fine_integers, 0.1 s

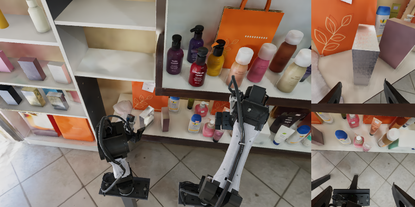R 191 -225 312, 49 -2 -87, 1 -100 3, 92. L 301 169 67, 83 -47 -29, -47 -88 8, 63. Camera -287 19 955, 65 7 -76, 11 -99 1
19083,-22506,31177,30100,257,7925,9180,30148,16937,6734,22244,-4902,16109,6271

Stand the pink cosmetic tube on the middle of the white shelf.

19094,-22508,31195,30094,251,7940,9180,27665,15418,8439,22360,-6152,15906,6298
